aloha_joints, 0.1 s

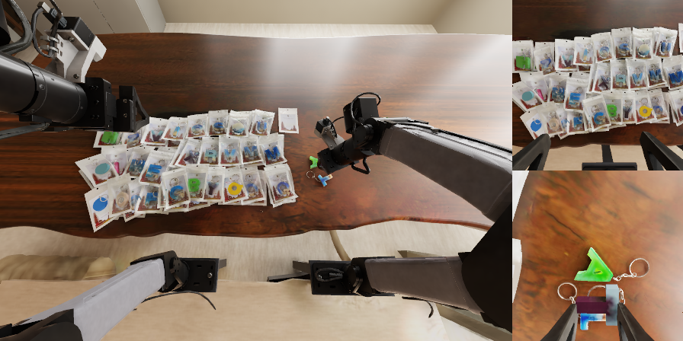R joints 3 92 56 -39 -5 -22, 321 -195 54, 24 11 -96, 42 -91 0, 40. L joints 13 76 98 -84 7 11, 273 277 310, 47 1 -88, 0 -100 0, 92. Camera 53 21 567, 42 1 -91, 2 -100 0
[0.226, 1.322, 1.705, -1.460, 0.116, 0.198, 1.00, 0.048, 1.599, 0.973, -0.678, -0.084, -0.380, 0.43]

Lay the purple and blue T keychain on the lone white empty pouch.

[0.226, 1.322, 1.705, -1.460, 0.116, 0.198, 1.00, 0.133, 1.815, 1.240, -0.737, -0.052, -0.209, 0.38]
